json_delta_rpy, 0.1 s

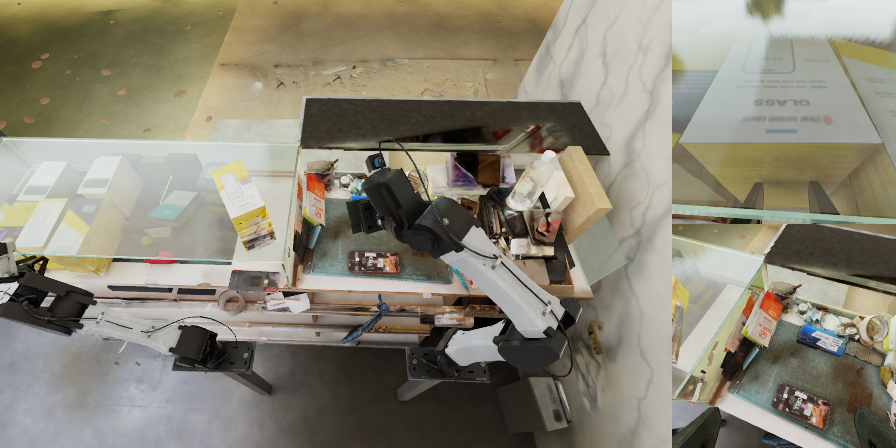R 260 -87 353, 73 26 -63, 35 -94 1, 91. L 222 835 100, 93 4 -38, 5 -100 2, 32. Camera -178 -28 940, 54 2 -84, 3 -100 -1

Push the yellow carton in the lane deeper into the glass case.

{"right": {"grip": 1.00}, "left": {"position": {"x": -1.9, "y": 1.6, "z": 0.8}, "rotation": {"roll": 0.5, "pitch": 0.0, "yaw": 0.0}, "grip": 0.33}}
